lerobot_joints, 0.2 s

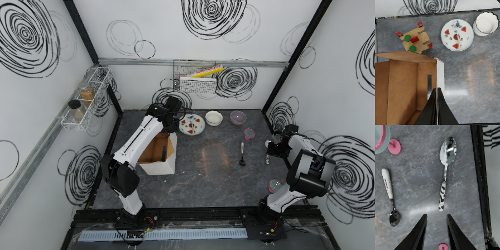R joints -27 95 64 -46 -6 -10, 311 -437 82, 25 -2 -97, -26 -96 -5, 36. L joints -28 98 104 -71 -14 -23, 366 151 252, 47 1 -88, -4 -100 -3, 3. Camera -138 82 884, 64 -3 -77, -2 -100 2
{"right_j1.pos": -27.2, "right_j2.pos": 94.7, "right_j3.pos": 64.1, "right_j4.pos": -46.2, "right_j5.pos": -6.4, "right_j6.pos": -9.8, "right_grip.pos": 40, "left_j1.pos": -28.5, "left_j2.pos": 98.2, "left_j3.pos": 104.2, "left_j4.pos": -70.9, "left_j5.pos": -14.2, "left_j6.pos": -22.6, "left_grip.pos": 3}

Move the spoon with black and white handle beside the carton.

{"right_j1.pos": -27.0, "right_j2.pos": 95.1, "right_j3.pos": 64.4, "right_j4.pos": -45.3, "right_j5.pos": -3.2, "right_j6.pos": -9.3, "right_grip.pos": 41, "left_j1.pos": -31.5, "left_j2.pos": 100.5, "left_j3.pos": 96.5, "left_j4.pos": -70.0, "left_j5.pos": -31.3, "left_j6.pos": -21.6, "left_grip.pos": 0}
